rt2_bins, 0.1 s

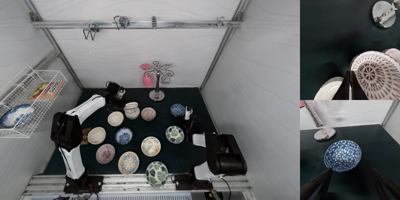R 392 -317 70, 89 1 -45, -2 -100 -6, 93. L 467 127 112, 40 -29 -87, -27 -94 20, 5. Camera -62 -61 798, 64 -1 -76, -1 -100 0

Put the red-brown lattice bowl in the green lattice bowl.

0 128 128 128 128 128 128 0 128 128 124 128 128 128 255
